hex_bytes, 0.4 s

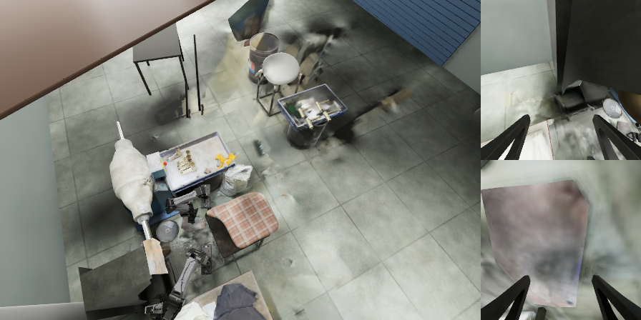R -457 2348 622, -3 98 -18, 10 18 98, 92. L -499 1656 -85, -83 56 -7, -11 -3 99, 92. Camera 1960, 0 88 48, 100 0 0

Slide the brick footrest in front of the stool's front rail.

7FF8087FA80B7FC812000800800800800800800000
